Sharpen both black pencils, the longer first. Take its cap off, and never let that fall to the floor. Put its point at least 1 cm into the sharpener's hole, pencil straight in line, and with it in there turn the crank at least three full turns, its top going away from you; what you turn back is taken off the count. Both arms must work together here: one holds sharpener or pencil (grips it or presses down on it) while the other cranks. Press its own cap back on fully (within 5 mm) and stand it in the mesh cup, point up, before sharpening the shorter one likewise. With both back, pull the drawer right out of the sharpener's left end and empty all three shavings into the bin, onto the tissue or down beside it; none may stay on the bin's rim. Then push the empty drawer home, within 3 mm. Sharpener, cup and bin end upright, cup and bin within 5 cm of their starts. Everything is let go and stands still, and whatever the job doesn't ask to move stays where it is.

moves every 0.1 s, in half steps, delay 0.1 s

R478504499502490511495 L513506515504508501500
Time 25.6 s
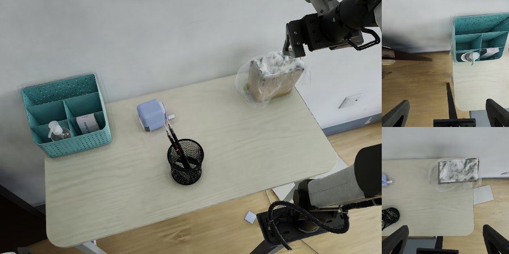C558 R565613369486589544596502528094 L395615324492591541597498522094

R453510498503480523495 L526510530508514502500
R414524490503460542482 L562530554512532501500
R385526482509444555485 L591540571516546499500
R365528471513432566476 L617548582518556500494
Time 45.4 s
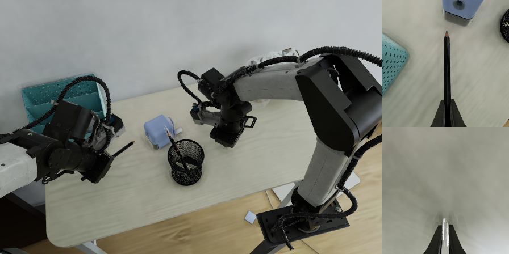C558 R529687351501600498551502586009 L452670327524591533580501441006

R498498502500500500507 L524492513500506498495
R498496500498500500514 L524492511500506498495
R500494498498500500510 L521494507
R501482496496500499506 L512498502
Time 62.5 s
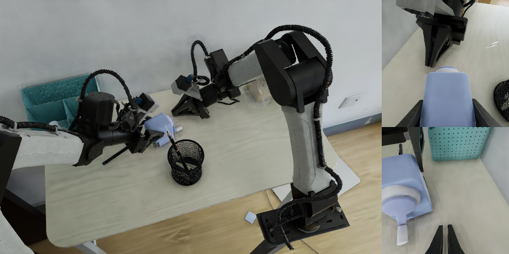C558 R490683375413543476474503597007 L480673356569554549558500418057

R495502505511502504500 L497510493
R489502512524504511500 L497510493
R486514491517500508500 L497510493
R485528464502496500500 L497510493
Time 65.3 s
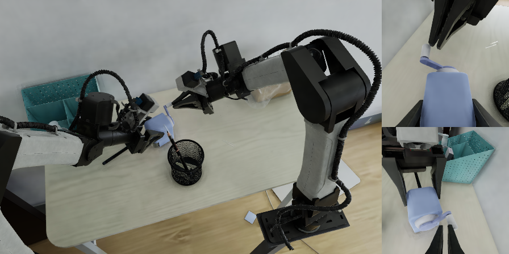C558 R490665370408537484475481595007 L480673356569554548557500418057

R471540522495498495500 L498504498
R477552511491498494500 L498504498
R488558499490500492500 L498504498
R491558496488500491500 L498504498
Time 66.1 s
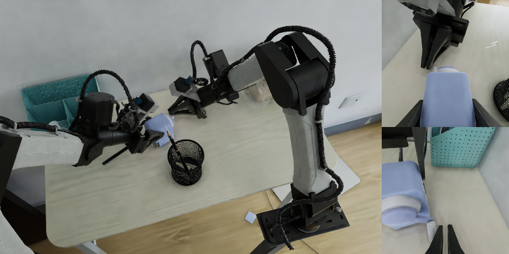C558 R487682374411540479474493596007 L480673356569554548557500418057

R520526455488502491500 L498504498
R531520441486502491500 L498504498
R536514434488502491500 L498504498
R534494444493502494500 L498504498
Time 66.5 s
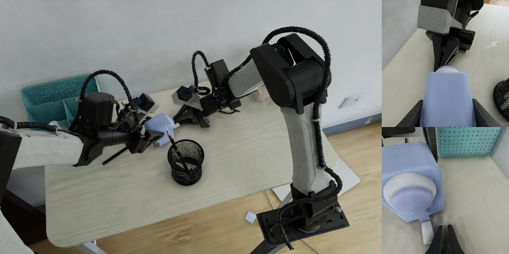C558 R490687368412541475474501596007 L480673355569554548557500418057

R537494442493504492500 L498504498
R536494444494504491500 L498504498
R532488456497504493500 L498504498
R524482464501504494500 L498504498
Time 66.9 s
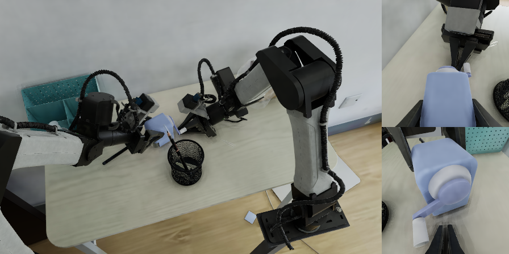C558 R494687360413541474474506596007 L480673355569554548557500418057

R517480479503504497500 L498506498
R511482488505504497500 L498504498
R508484493 L498504498
R508488491 L498504498
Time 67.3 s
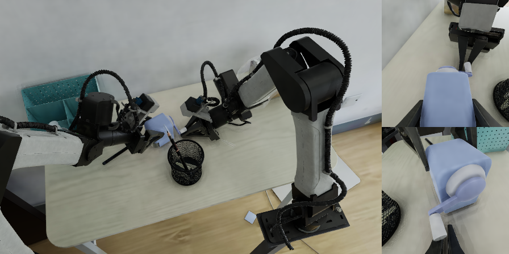C558 R496686358413542474474507596007 L480673355569554548557500418057

R508488491 L498504498
R508486493 L498504498
R505488497 L498504498
R502494500 L498504498
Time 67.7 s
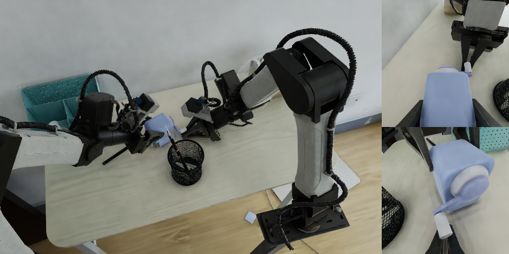C558 R497685357413543475475507597007 L480673355569554548557500418057

L498504498
L498504498
L498504498
L498504498
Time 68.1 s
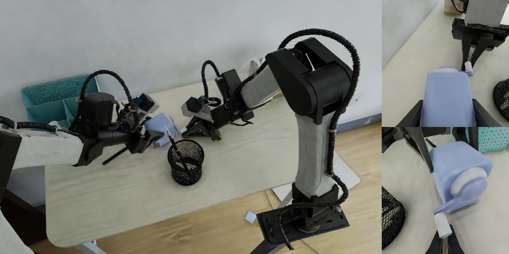C558 R497685357413544476476507597007 L480673355569554548557500418057

L498504498
L498504498
R503488495 L498504498
R506478489505500503500 L498504498
R504462491509500504500 L498504498
R501452494513500507500 L498504498
R498444500516500510500 L498504498
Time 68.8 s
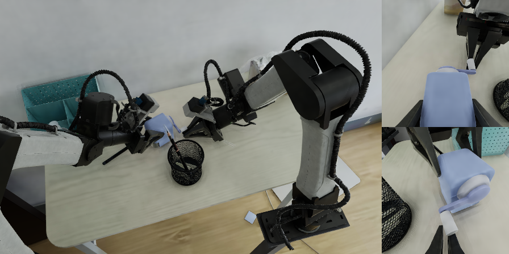C558 R498681355413543477476503597007 L480673355569554548557500418057

R498444500516500510500 L498504498
R497440503518498510500 L498504498
R494438507520498510500 L498504498
R484444519518498510500 L498504498
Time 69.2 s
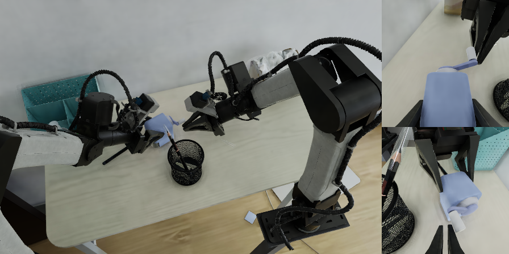C558 R498671356411541481477493597007 L480673355569554548557500418057

R475454530516496510500 L498504498
R466472544513496507500 L498504498
R457478558513496507500 L498504498
R455492560509496506500 L498504498
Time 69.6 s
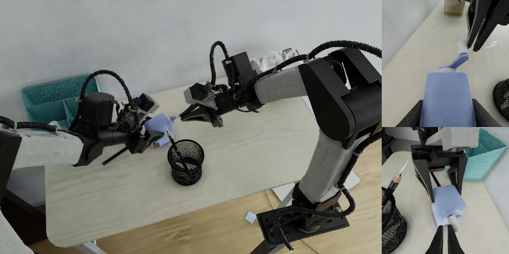C558 R495663361409538485477482596007 L480673355569554548557500418057

R455508556503496503500 L498504498
R454518554502494502500 L498504498
R451520557503494503500 L498504498
R458540544498494500500 L498504498
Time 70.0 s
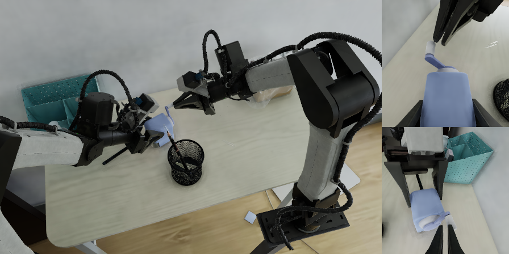C558 R491664369408537486477480595007 L480673355569554548557500418057

R465558529493494496500 L498504498
R475570513487494493500 L498504498
R480574506487496493500 L498504498
R484576501485496493500 L498504498
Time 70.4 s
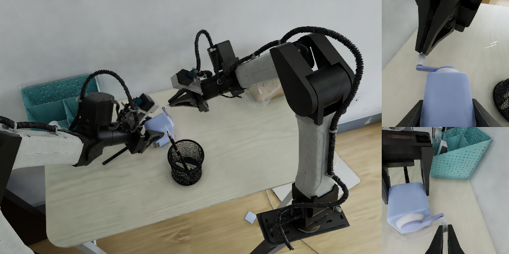C558 R488670374409539484476484596007 L480673355569554548557500418057

R484578501485496493500 L498504498
R489576494485496493500 L498504498
R497572485485496493500 L498504498
R508552471485498493500 L498504498
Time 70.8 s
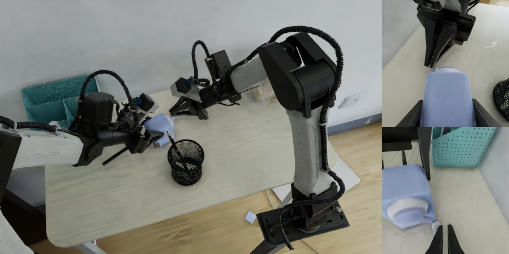C558 R488680372411541480476494597007 L480673355569554548557500418057

R519538457487498493500 L498504498
R528532445485498493500 L498504498
R530520447487500493500 L498504498
R527500451493500496500 L498504498
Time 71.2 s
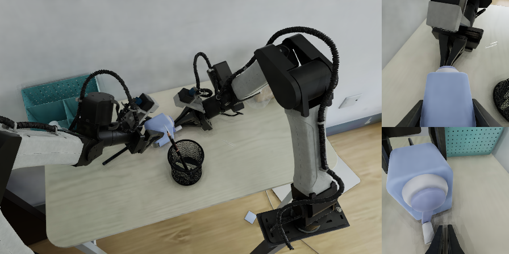C558 R492687365413543477476503597007 L480673355569554548557500418057

R527492451495500497500 L498504498
R528482455498500500500 L498504498
R525472458502500502500 L498504498
R515454479511500506500 L498504498
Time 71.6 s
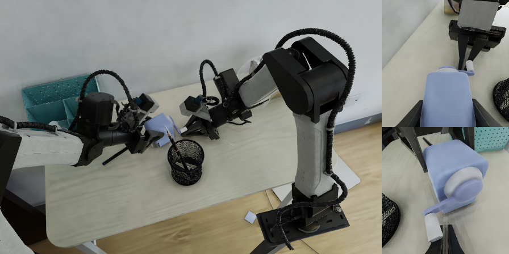C558 R497685357413544476476507597007 L480673355569554548557500418057

R506440493516500510500 L498504498
R500436500518498510500 L498504498
R498438500518498510500 L498504498
R496440501518498510500 L498504498
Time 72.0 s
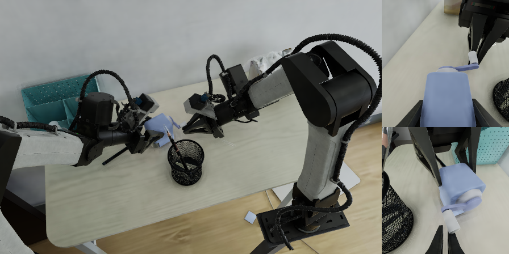C558 R498675356412542480477497597007 L480673355569554548557500418057

R495442503518498510500 L498504500
R486454516516498510500 L498504500
R478464526513496507500 L498504498
R475478531509496506500 L498504498
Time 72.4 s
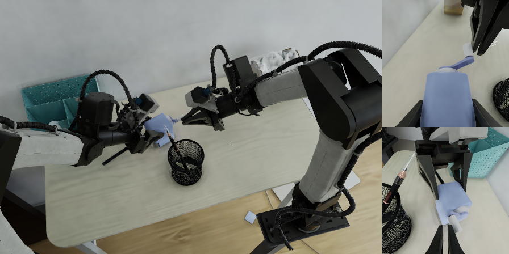C558 R498667357410540484477487597007 L480673355569554548557500418057

R469480538509496506500 L498504498
R476492528505496503500 L498504500
R484504517 L498504500
R487508512 L498504498
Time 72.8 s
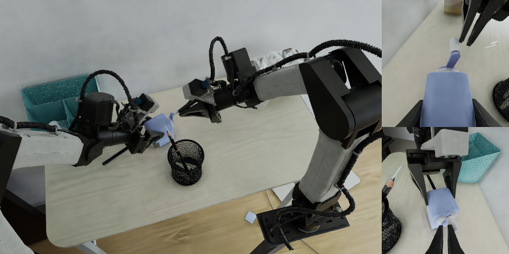C558 R496663361409538486477482596007 L480673355569554548557500418057

R490508510 L498504498
R488508510 L498504498
R488508510 L498504500
R491508506 L498504498
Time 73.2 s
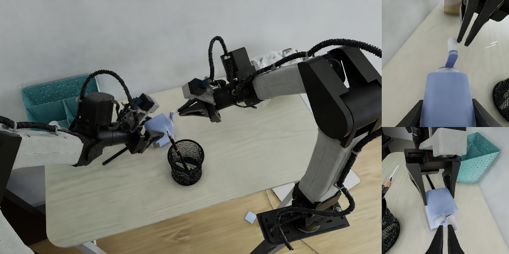C558 R495663362409538486477482596007 L480673355569554548557500418057

R494504501 L498504498
R497502497 L498504498
R497500497 L498504498
R499500496 L498504498
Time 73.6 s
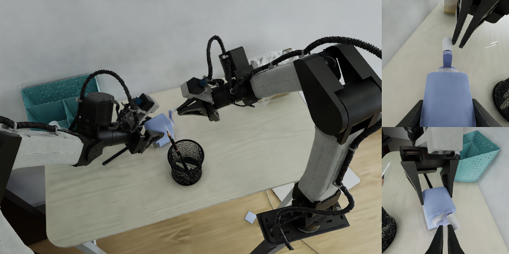C558 R494664363409538485477483596007 L480673355569554548557500418057

L498504498
L498504498
L498504500
R492500500 L498504500
R485502505500496502500 L498504498
R477500520 L498504498
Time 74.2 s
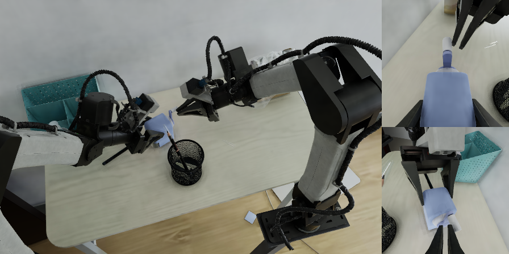C558 R494664362409538484476482595007 L480673355569554548557500418057

R473498533503496503500 L498504498
R468500542 L498504500
R466504546503498503500 L498504500
R471526539498498500500 L498504498
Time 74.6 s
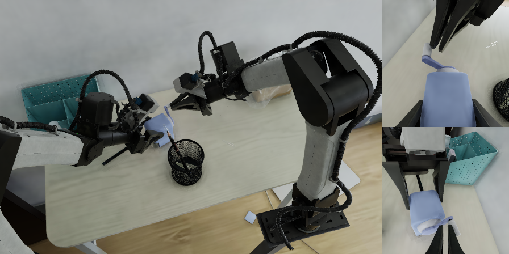C558 R489665368409538483475480595007 L480673355569554548557500418057

R477544530495498497500 L498504498
R489558514489500496500 L498504498
R497564503485500493500 L498504500
R500562500485500493500 L498504498
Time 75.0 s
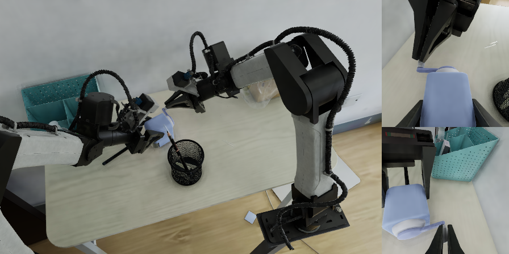C558 R486673372410539481473486595007 L480673355569554548557500418057

R499560504487500493500 L498504500
R505558495487500493500 L498504498
R514560483483500492500 L498504498
R526542465485502493500 L498504498
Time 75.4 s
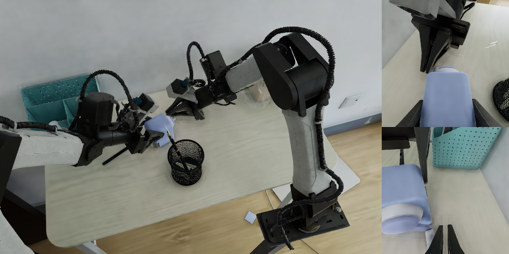C558 R486682372411541478473493596007 L480673355569554548557500418057

R537528451485502493500 L498504498
R545518440485504493500 L498504500
R545500444489504496500 L498504498
R546492446491506494500 L498504498
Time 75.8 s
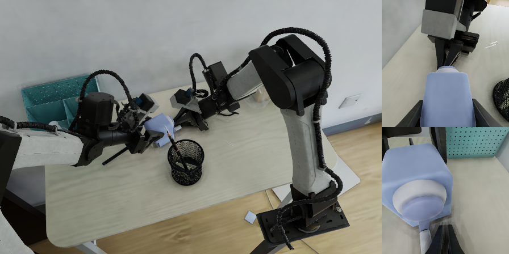C558 R490687364413542474472503596007 L480673355569554548557500418057

R546492446491506492500 L498504500
R545476452497506495500 L498504500
R540460455502506498500 L498504502
R528440473512506502500 L498504502
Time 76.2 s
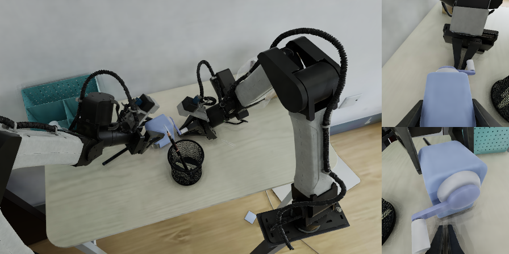C558 R495686357414542473473506596007 L480673355570554547556499417057

R517426489519504508500 L498504502
R513426499521504508500 L495504503
R513432495519504508500 L495504503
R511434498519504508500 L495504503
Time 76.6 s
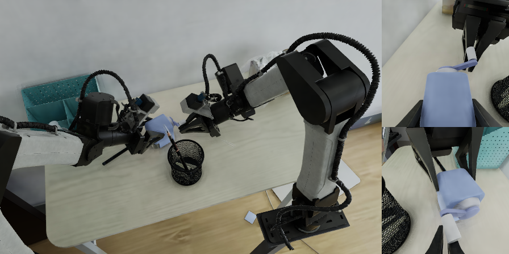C558 R496675356412541477473496596007 L480673355570554547556499417057

R505434505521504508500 L498502502
R493448521517502508500 L498502502
R482460537515502505500 L498504502
R473472551513502505500 L495502503
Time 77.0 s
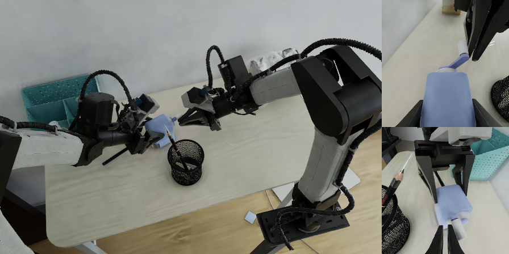C558 R495667357410538480474487596007 L480673355570554547556499417057

R469484557509502504500 L495502503
R470504555506502501500 L495502503
R468508553504500501500 L498502502
R467518550 L498504502
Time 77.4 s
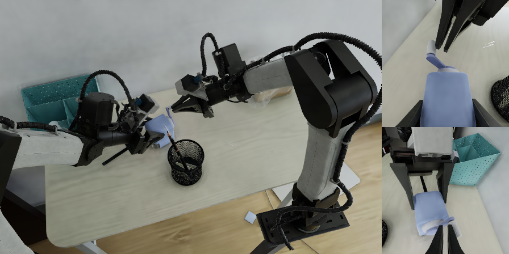C558 R490664366409537482474481595007 L480673355570554547556499417057

R470530547500500498500 L496504501
R482550527493500494500 L495504503
R491562514490502492500 L495504503
R499566504488502491500 L496502501
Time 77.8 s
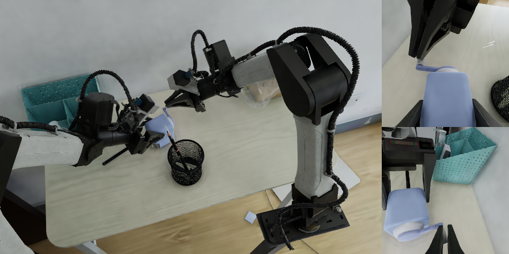C558 R485670372409537481473483595007 L480673355570554547556499417057

R499564504488502491500 L496502501
R502564502488502491500 L498502502
R507564497488502491500 L498502502
R518550481486502491500 L495502503
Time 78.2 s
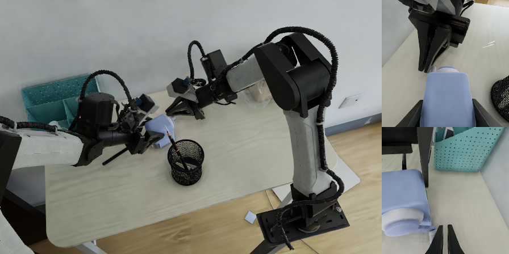C558 R486680372411540477472492596007 L480673355570554547556499417057

R527536467486504491500 L495502503
R536522457488504491500 L495502503
R544518446488504491500 L498504502
R537500459493504494500 L498502502
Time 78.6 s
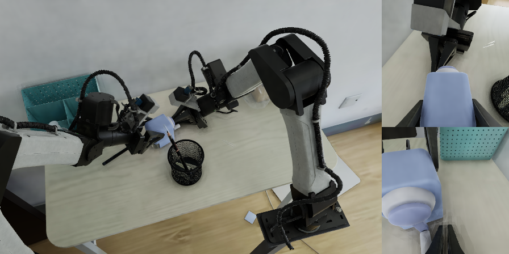C558 R488687367413541474472501596007 L480673355570554547556499417057

R531492470497506495500 L498502502
R522492482499504496500 L495502503
R519492490501504496500 L495504503
R515492497503504497500 L495504503
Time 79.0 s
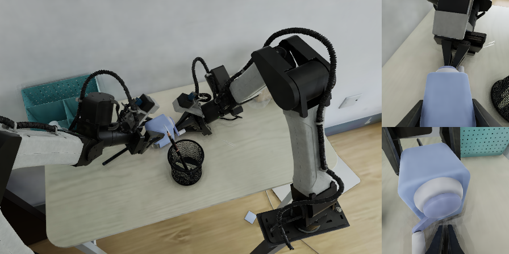C558 R491687362413541472472504596007 L480673355570554547556499417057

R513490497503504497500 L495502503
R513490497503504497500 L495502503
R513490497503504497500 L498502502
R512492501 L498502502
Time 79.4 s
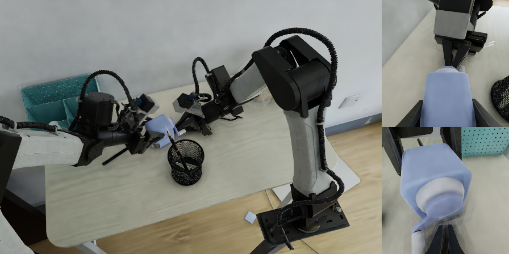C558 R491687362413542473472504596007 L480673355570554547556499417057

R508496502 L498502502
R506500501 L495504503
R504502499 L495502503
L495502503
